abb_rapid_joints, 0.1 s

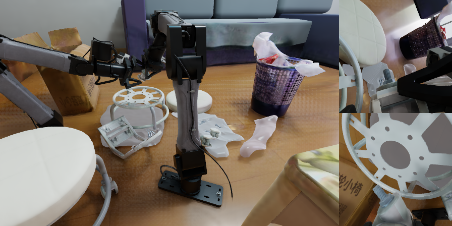R joints 34 106 116 -75 -20 84, 315 10 253, 12 51 -85, -69 -58 -44, 40. L joints -41 66 44 6 0 -62, 303 26 249, 73 -62 -28, -12 -52 84, 86. Camera -361 -340 488, 81 29 -50, 34 -94 0
T_ROB_R: MoveAbsJ [34.4,105.9,115.7,-74.7,-20.2,84.3], vmax, fine, tool0;
T_ROB_R: g_MoveTo 39.5;
T_ROB_L: MoveAbsJ [-40.6,65.7,44.2,5.7,0.2,-62.2], vmax, fine, tool0;
T_ROB_L: g_MoveTo 86.4;

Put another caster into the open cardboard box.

T_ROB_R: g_MoveTo 24.4;
T_ROB_L: MoveAbsJ [-40.6,65.7,44.3,5.4,0.2,-62.2], vmax, fine, tool0;
T_ROB_L: g_MoveTo 45.0;
